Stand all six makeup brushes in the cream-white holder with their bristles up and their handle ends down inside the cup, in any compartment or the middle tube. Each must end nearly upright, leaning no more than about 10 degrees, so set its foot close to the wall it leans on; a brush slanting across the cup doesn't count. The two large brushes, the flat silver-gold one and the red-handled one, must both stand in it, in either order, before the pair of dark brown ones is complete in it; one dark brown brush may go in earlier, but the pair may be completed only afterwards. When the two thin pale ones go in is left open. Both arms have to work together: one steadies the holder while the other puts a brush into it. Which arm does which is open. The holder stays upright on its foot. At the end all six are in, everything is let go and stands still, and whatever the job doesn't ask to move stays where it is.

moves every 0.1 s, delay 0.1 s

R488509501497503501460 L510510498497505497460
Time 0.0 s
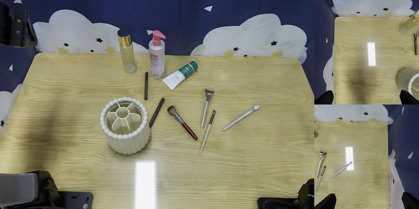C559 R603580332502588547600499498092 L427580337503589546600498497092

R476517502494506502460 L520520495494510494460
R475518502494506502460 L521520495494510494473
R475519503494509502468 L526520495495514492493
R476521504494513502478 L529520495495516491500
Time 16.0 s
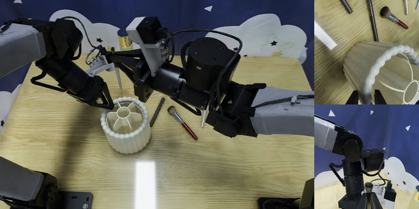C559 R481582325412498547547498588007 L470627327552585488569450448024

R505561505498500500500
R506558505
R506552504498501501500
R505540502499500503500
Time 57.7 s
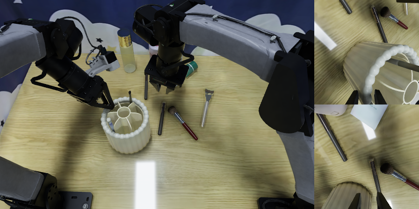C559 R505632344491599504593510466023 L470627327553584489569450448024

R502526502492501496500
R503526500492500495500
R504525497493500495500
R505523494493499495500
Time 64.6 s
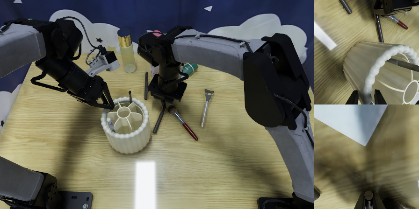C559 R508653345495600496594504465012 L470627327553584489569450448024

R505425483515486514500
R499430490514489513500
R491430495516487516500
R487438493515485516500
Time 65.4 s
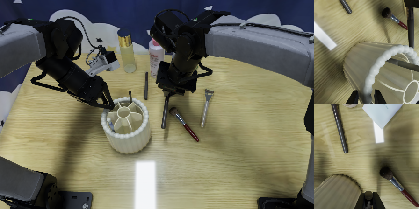C559 R508631340474596512596527490012 L470627327553584489569450448024

R479435494519478520500
R479439492520478520500
R478438491521479521500
R477437490522480522500
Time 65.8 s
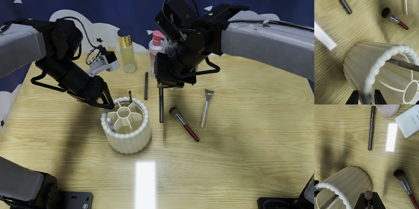C559 R503621340458589518591540513012 L470627327553584489569450448024

R476434490524480523500
R476434487525480524500
R477433486525481524500
R479433483526482525500
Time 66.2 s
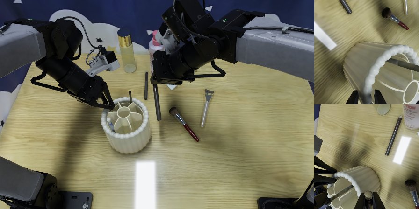C559 R498613337441577523579550536012 L470627327553584489569450448024

R480431482527482525500
R483431478528483526500
R484430477529484526500
R488430474530486527500
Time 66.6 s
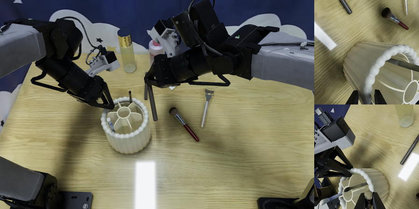C559 R495607333427563526565552555012 L470627327553584489569450448024

R489429473531487527500
R491429470532488527500
R492428469534490527500
R491428467535492526500
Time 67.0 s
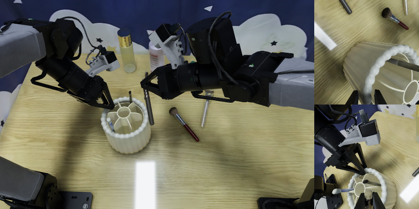C559 R493602325416545529550548572012 L470627327553584489569450448024

R490427466536494525500
R484428468537497523500
R482430472537500521500
R488436482529502518500
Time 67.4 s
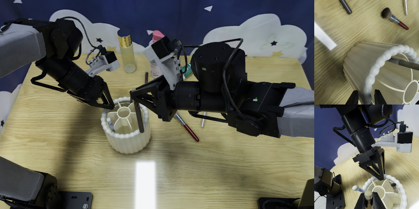C559 R488597314409529528538535586012 L470627327553584489569450448024

R490442490527503515500
R490451495525504512500
R487458493523503510500
R490462493519503509500
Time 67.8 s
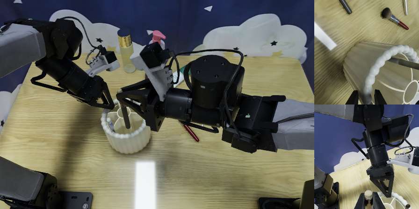C559 R482592310407517532535517592012 L470627327553584489569450448024

R497464497514503510500
R502463500511503511500
R503467500508502511500
R504474498506502510500
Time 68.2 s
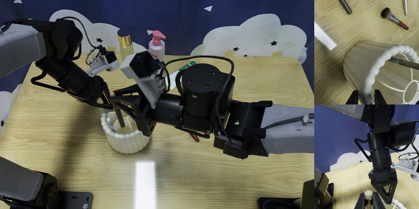C559 R479592309407513533535508593012 L470627327553584489569450448024

R505479498505502509500
R505479498505502508500
R504476497505502509500
R504472497505501509500
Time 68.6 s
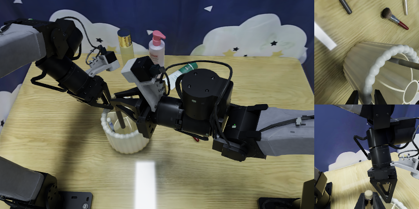C559 R479595309407514534535508593012 L470627327553584489569450448024

R504471497505501509500
R504470497505501509500
R504470497504501508500
R504471497504501508500
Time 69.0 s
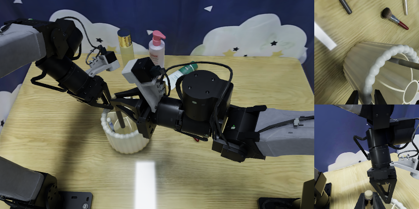C559 R479595309407513534535507593012 L470627327553584489569450448024

R504471497504501508500
R504472497504501508500
R504475496503501507500
R504479497503500505500
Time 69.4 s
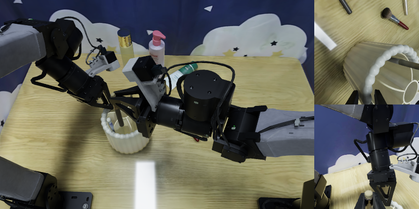C559 R480593309407509535536507593012 L470627327553584489569450448024

R503486498502500503500
R501495500
hold
R499502501
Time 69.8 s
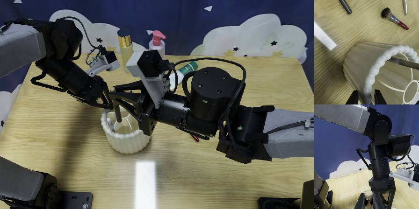C559 R480588308407504535535506593012 L470627327553584489569450448024

R499502501
R499502501
R499502501
R499502501
R499502501
R499502500
R499502500
R499502501
R499504499503500499500
R498506497507500498500
R498506497507500498500
R498505497505500498500
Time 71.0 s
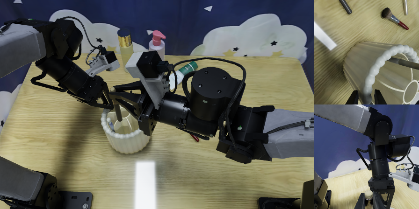C559 R480587308407504535535502594012 L470627327553584489569450448024

R499511498
R499516499
R499526499
R499536499
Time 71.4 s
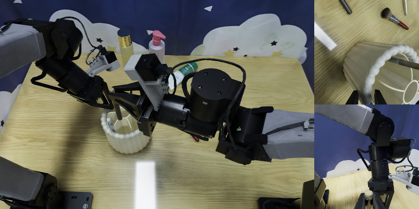C559 R480589308407504535535499594012 L470627327553584489569450448024

R499545497501500500500
R499546496
R500533495503500502500
R501524495504500504500
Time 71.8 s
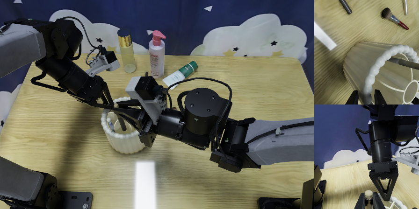C559 R480606308407509535535499594012 L470627327553584489569450448024

R501515496505500505500
R501517496504500505500
R502519496503500503500
R502514495502500503500
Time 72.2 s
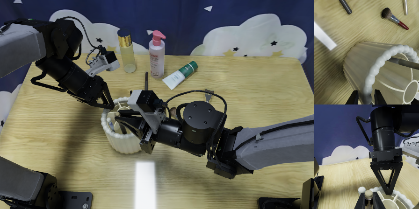C559 R479611307407506535535497594012 L470627327553584489569450448024

R502511496502500503500
R502510497
R503513497
R503515497
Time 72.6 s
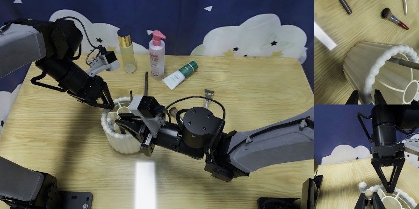C559 R479613307406503535535496594012 L470627327553584489569450448024

R503515496
R503515497
R504512496
R504509496
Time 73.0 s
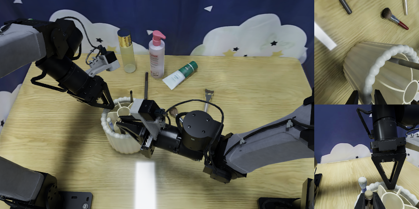C559 R479616307406503535535496594012 L470627327553584489569450448024

R503507496
R503507497
R503508497
R503508497
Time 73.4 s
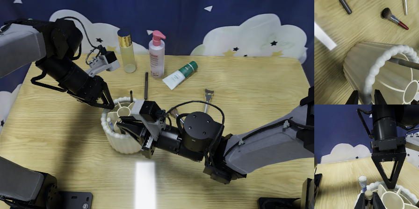C559 R480616307406502535535496594012 L470627327553584489569450448024

R502505498
hold
hold
hold
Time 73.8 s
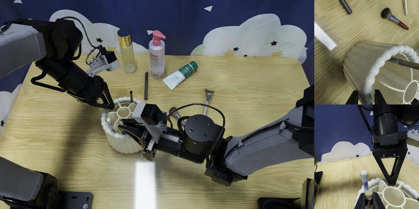C559 R480617306406502535535496594012 L470627327553584489569450448024

hold
hold
hold
R500501500500500499514
R500501500500500499510
